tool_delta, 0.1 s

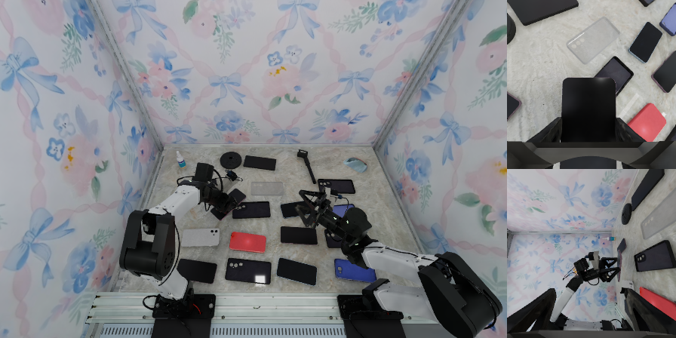R 160 676 404, -76 0 64, -1 100 -1, 91. L -97 790 474, 50 81 31, 69 -16 -71, 68. Camera 885, 0 78 63, 100 0 0

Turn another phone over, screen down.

R500499500500500499501 L561514489505532462459
